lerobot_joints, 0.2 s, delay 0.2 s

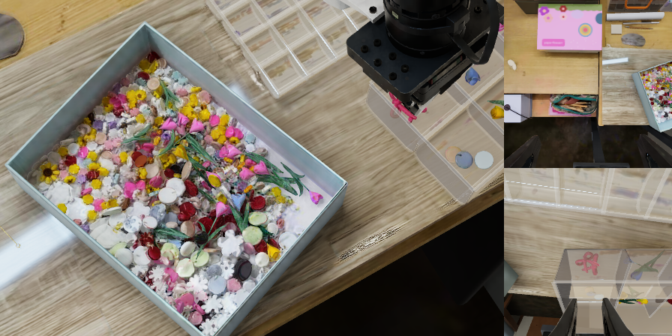R joints 6 105 71 -68 1 -5, 273 -203 56, -21 -3 -98, 18 -98 -1, 26. L joints 14 77 98 -84 6 11, 273 278 312, 46 2 -89, 2 -100 -1, 95. Camera 58 74 844, 27 -15 -95, -50 -87 0
{"right_j1.pos": 5.7, "right_j2.pos": 105.1, "right_j3.pos": 70.9, "right_j4.pos": -68.1, "right_j5.pos": 0.6, "right_j6.pos": -4.8, "right_grip.pos": 27, "left_j1.pos": 13.9, "left_j2.pos": 77.0, "left_j3.pos": 97.9, "left_j4.pos": -84.2, "left_j5.pos": 5.8, "left_j6.pos": 11.2, "left_grip.pos": 100}

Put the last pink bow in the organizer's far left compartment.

{"right_j1.pos": 9.5, "right_j2.pos": 87.6, "right_j3.pos": 71.6, "right_j4.pos": -73.4, "right_j5.pos": -0.2, "right_j6.pos": -0.7, "right_grip.pos": 48, "left_j1.pos": 13.9, "left_j2.pos": 77.0, "left_j3.pos": 97.9, "left_j4.pos": -84.2, "left_j5.pos": 5.8, "left_j6.pos": 11.2, "left_grip.pos": 100}
